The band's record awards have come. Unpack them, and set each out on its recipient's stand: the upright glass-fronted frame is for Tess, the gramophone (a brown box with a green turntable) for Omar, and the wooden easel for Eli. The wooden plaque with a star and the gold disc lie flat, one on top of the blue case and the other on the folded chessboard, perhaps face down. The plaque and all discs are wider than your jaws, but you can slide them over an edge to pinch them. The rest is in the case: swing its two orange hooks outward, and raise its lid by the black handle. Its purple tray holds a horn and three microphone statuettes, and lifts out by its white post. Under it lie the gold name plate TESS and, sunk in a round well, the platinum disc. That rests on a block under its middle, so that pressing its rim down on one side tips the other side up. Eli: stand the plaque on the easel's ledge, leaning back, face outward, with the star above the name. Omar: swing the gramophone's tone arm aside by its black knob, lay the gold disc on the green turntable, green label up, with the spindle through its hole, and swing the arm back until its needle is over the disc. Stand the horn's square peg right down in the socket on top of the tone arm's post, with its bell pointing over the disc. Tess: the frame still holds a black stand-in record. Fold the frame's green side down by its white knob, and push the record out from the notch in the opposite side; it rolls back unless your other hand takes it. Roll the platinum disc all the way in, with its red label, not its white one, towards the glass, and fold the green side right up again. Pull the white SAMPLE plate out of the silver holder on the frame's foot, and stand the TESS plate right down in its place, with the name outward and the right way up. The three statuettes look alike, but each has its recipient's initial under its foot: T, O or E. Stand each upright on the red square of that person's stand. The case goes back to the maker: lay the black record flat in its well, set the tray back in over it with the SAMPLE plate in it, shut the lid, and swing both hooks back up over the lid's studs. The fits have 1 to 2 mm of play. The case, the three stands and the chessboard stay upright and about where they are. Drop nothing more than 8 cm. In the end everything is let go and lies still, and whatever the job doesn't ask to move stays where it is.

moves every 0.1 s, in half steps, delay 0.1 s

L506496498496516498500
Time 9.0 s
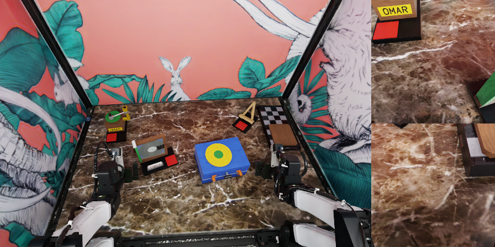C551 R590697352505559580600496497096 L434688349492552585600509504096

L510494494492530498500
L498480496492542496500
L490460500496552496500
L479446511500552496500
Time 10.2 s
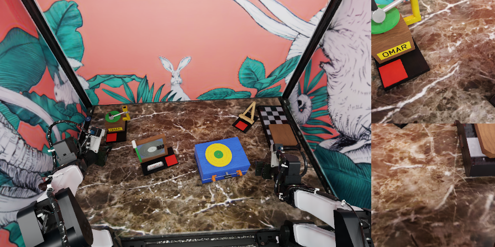C551 R590697352505559580600496497096 L417675364526555579593507464029

L495478564496530494500
L497480566496528494500
L499482566496528492500
L499484566494526492500
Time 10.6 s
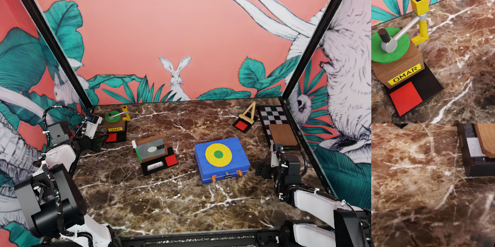C551 R590697352505559580600496497096 L412671377535556576589507454029

L501484564492526490500
L501484562492526492500
L501486558492524490500
L509494532492520490500
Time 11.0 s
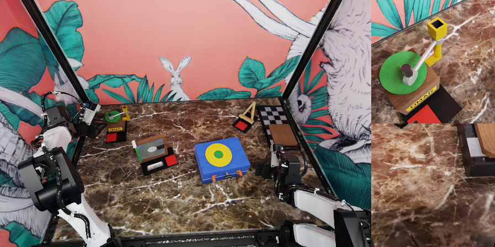C551 R590697352505559580600496497096 L408668391541556572584507446029

L511498525494518490500
L511496521494516492500
L507492528496514492500
L507492524498514492500
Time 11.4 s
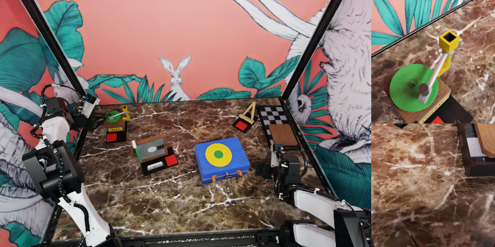C551 R590697352505559580600496497096 L406667398545557569581506442029

L509496516498512492500
L509498512498510492500
L510500508498510492500
L512506505496508494500
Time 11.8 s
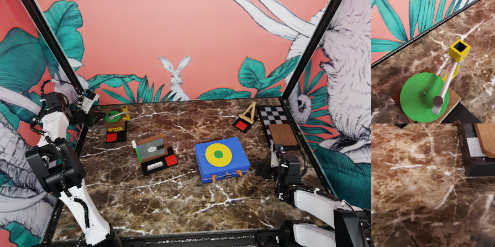C551 R590697352505559580600496497096 L405666402547556568580507440029

L514514501496508494500
L514520497494506494500
L512522499494504494500
L510520496494504494500
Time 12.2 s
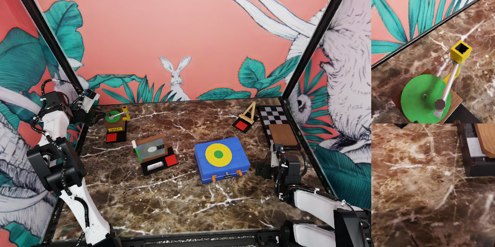C551 R590697352505559580600496497096 L405666403547556568579507439029

L510520496494504494500
L508520496494504494500
L508520496494504494500
L510520496494504494500
L508514496496504494500
L508504496498504496500
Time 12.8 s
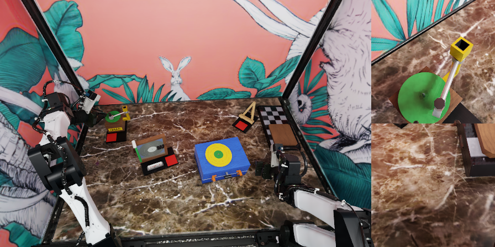C551 R590697352505559580600496497096 L405668403548557567579505439029

L506496496
L506494498
L504494500
L502494502
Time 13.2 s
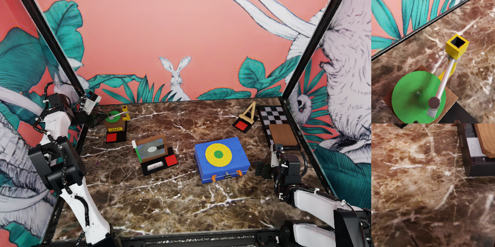C551 R590697352505559580600496497096 L406669402550557565578503437029

L500494502
L498496502
L498496502
L498496502
L498496502
hold
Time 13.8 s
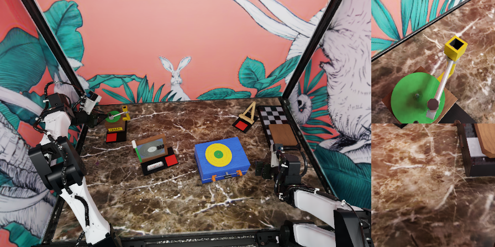C551 R590697352505559580600496497096 L406669402550557565578504437029

hold
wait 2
L504510508
L505516516500498500500
L507520520
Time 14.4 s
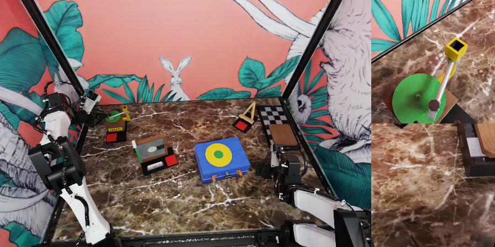C551 R590697352505559580600496497096 L406669403550556566578504437029

L507524520
L503522518
L501522516500494500500
L499524514498494500500
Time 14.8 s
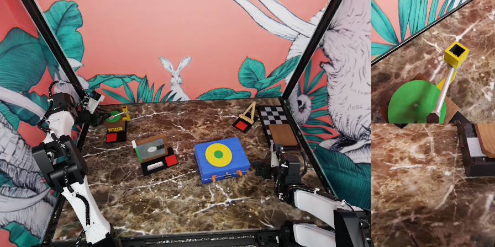C551 R590697352505559580600496497096 L409670405551556566577505436029

L499526512498494500500
L502532508496494500500
L502534504494496500500
L500532500492496500500
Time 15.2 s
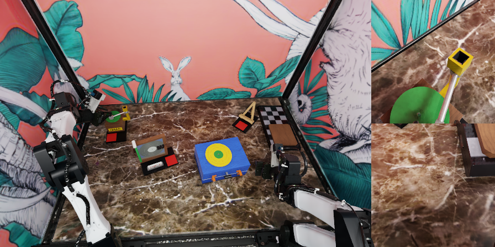C551 R590697352505559580600496497096 L409671407551554567577506436029

L496530500492496500500
L494524500494494500500
L494522500494494502500
L494520498494494502500
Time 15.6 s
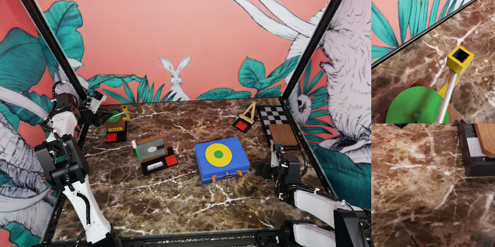C551 R590697352505559580600496497096 L410672407551554566577505436029

L494520498494494502500
L496518498496496502500
L498514498
L498506500
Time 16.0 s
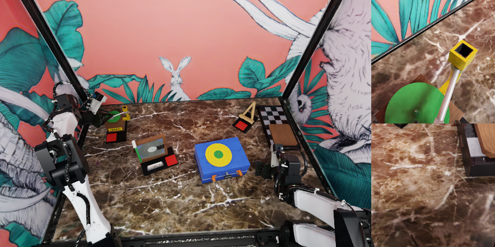C551 R590697352505559580600496497096 L409674407550556566578504437029

hold
hold
hold
hold
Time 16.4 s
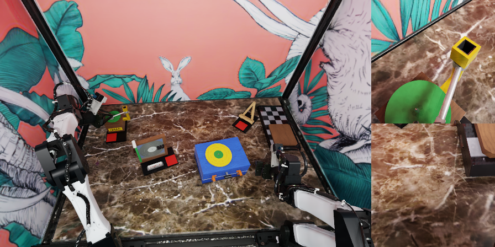C551 R590697352505559580600496497096 L409675407549556566578505438029

L502498500500500498485
L502498500500500498485
L502498500500500500491
hold
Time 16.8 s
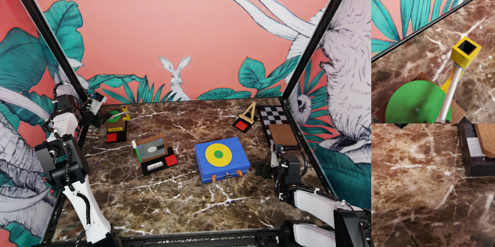C551 R590697352505559580600496497096 L409675407549556566578504438015

hold
hold
L500476500508492502500
L498456500516486507500
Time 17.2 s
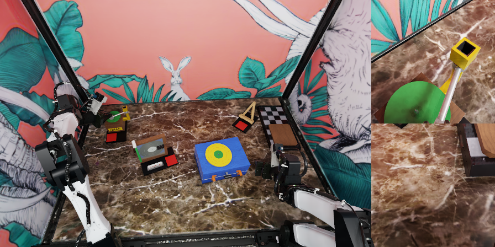C551 R590697352505559580600496497096 L409675407549556566578504438014

L517450485516474507500
L531444475516464507500
L549446474514462505500
L555448482514460503500
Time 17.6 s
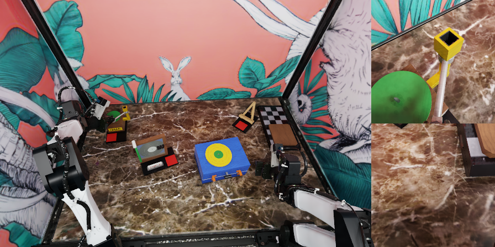C551 R590697352505559580600496497096 L415676401542557571585504447014

L556456493512468501500
L556466493508476498500
L528478501506482498500
L504492506504486500500
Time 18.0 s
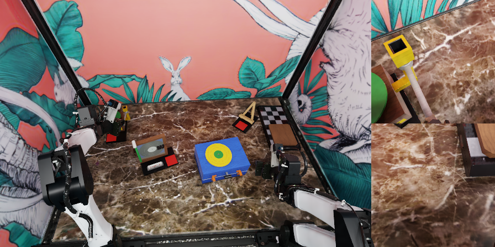C551 R590697352505559580600496497096 L427676397533557575590503457014

L496490506504492500515
L496488506504496500515
L496486506504496502508
L494486506
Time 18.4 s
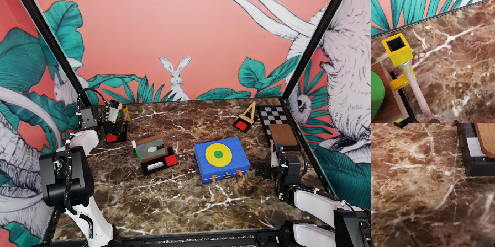C551 R590697352505559580600496497096 L428676397531557576592502460028

L494486506
L494486506
L487462481504500502500
L482440457502500500500
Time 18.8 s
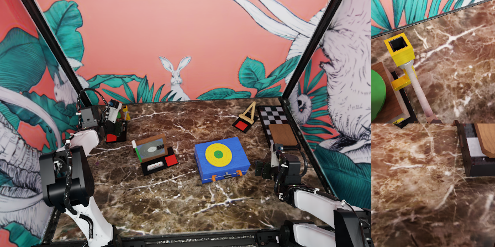C551 R590697352505559580600496497096 L427676397531558576592502461028

L482438449
L482444453500500500500
L518458465494506506500
L555468470486512509500
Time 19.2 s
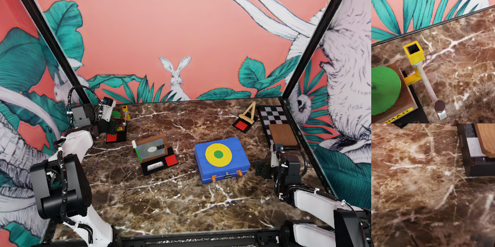C551 R590697352505559580600496497096 L424667392528556578593504463028

L573462471483516513472
L581444476487516515472
L571438473489514518490
L565442469489512518500
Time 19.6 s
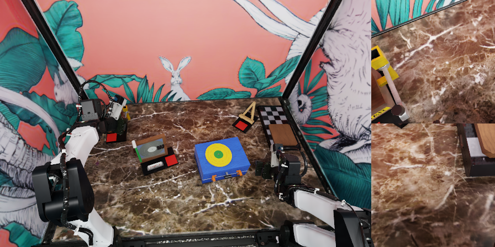C551 R590697352505559580600496497096 L437663389532564570589504456000

L563450469487512517500
L564454467487512517500
L563462469487512519500
L563468471487514521500
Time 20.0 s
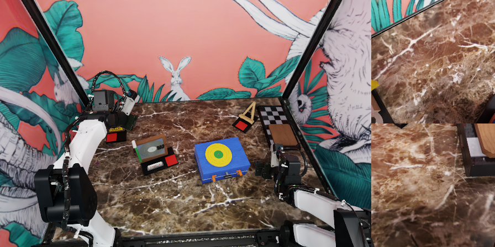C551 R590697352505559580600496497096 L449657386532569564585508449000

L563472471487514523500
L563476473487514523500
L563486475487514523500
L565496475485514525500
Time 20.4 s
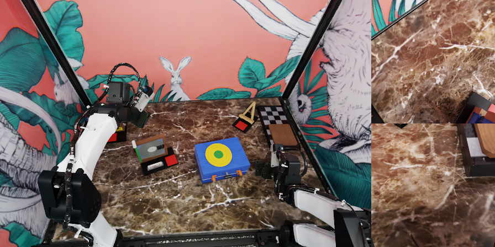C551 R590697352505559580600496497096 L462649383531574560579514441000

L565506477485514525500
L565510477487516527500
L563514479491516528500
L563518479491516528500
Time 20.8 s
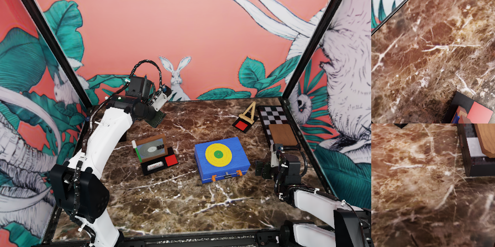C551 R590697352505559580600496497096 L476648380529579554572519433000

L565522481493516528500
L565522483493516526500
L563528485495516526500
L561530487495516526500
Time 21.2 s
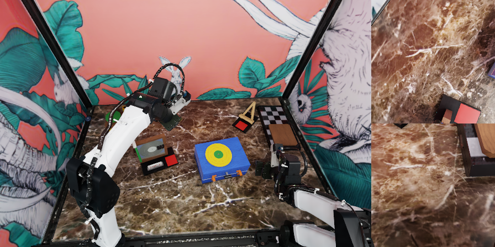C551 R590697352505559580600496497096 L490650377526583549562525426000

L559538487497514526500
L561540489497516526500
L559546487499516528500
L558544491499516526500
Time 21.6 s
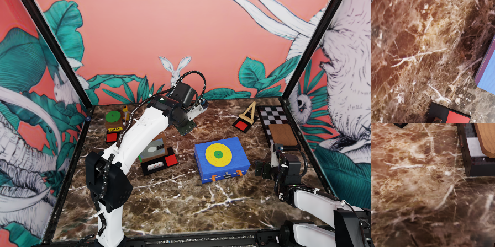C551 R590697352505559580600496497096 L503655374522586546552529420000

L557548489499516526500
L554548490501516526500
L555550488501516528500
L555550488501518528500
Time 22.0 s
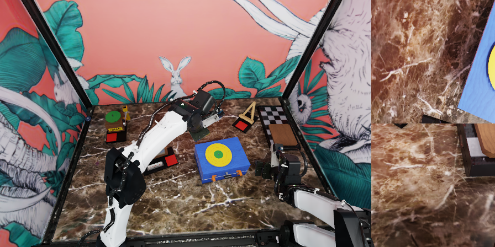C551 R590697352505559580600496497096 L514662372517588544541534416000

L555546488501518526500
L545544488501516524500
L528536491501512522500
L520530495501510518500
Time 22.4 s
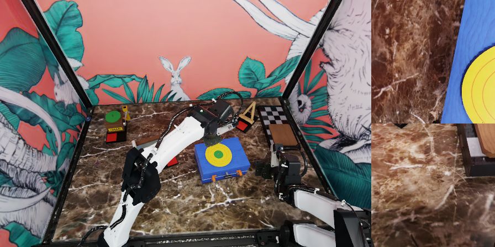C551 R590697352505559580600496497096 L526669369514589544530539413000

L516524499501508516500
L514522499501508514500
L512522497501506514500
L508522496499506514500
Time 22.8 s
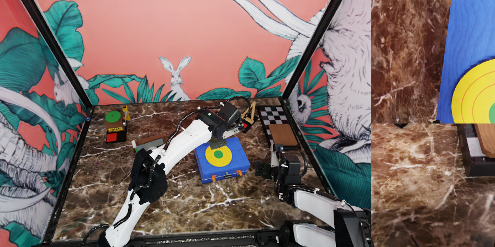C551 R590697352505559580600496497096 L530672369512589545525541412000

L508520496499506512500
L504518498499504512500
L492514502500502510500
L486510507500498506500
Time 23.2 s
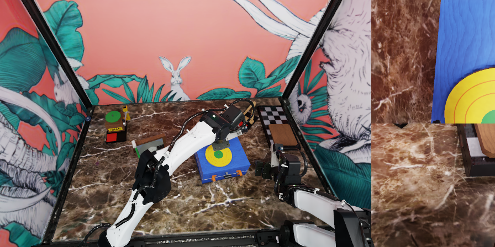C551 R590697352505559580600496497096 L533673368511588545522542412000

L484508509
L486510507
L486508505500500506500
L488508505500500506500
L486510503500500506500
L486508503500500506500
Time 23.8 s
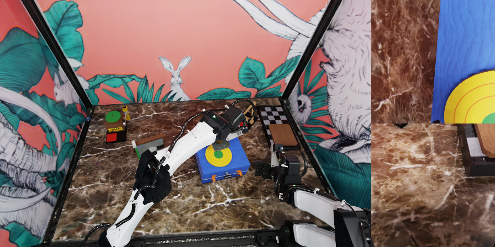C551 R590697352505559580600496497096 L533673368511588546522543412000

L486506503
L490498504
L492498504
L496498500
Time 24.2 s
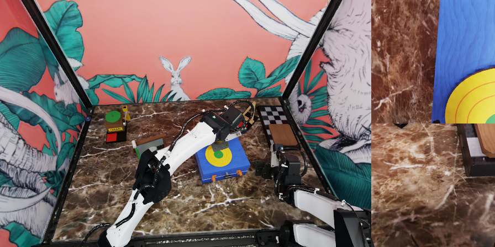C551 R590697352505559580600496497096 L532674369509588546521543412000

hold
hold
hold
hold
hold
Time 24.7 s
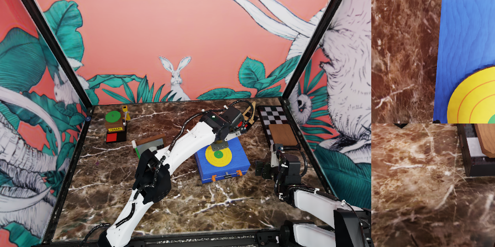C551 R590697352505559580600496497096 L531674369509589546521543412000

hold
L502508506
L501516512502500498500
L501518512
L499524514
L501516514502498496500
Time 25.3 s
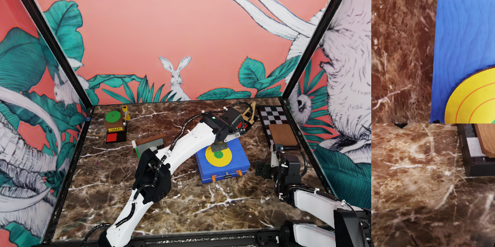C551 R590697352505559580600496497096 L531677369508589545520543412000

L503514514
L503514514500498496500
L503516512
L502518510
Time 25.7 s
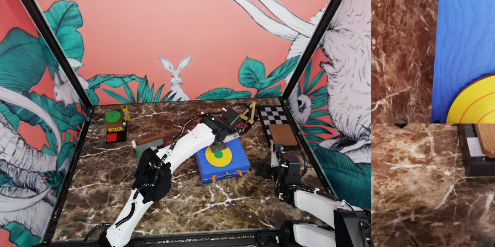C551 R590697352505559580600496497096 L530679370508589545521543412000

L502516508
L500512506
L502508506
L502506506
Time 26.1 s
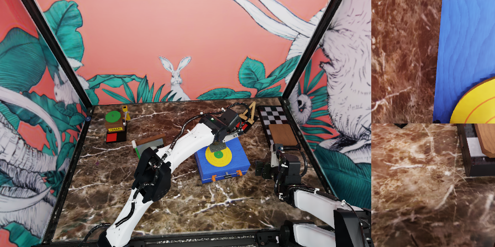C551 R590697352505559580600496497096 L530680371508589545522543412000

L504506504
L504506504
L504506504
L504506504
L504506502
L504508500
L502508500
L502506498
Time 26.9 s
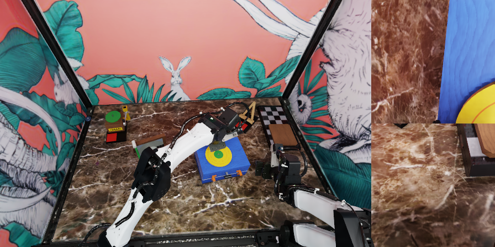C551 R590697352505559580600496497096 L530680372508588546522543413000

L500506500
L500504500
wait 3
L509496482502500500500
L518488465504498498500
L520488451
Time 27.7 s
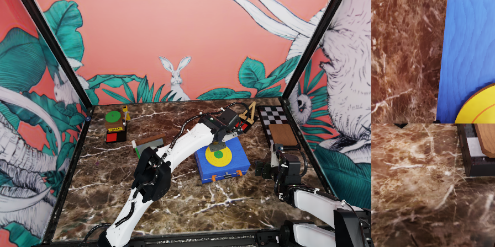C551 R590697352505559580600496497096 L530680372508588546522543413000

L519484441
L519484433
L517486433
L513486435
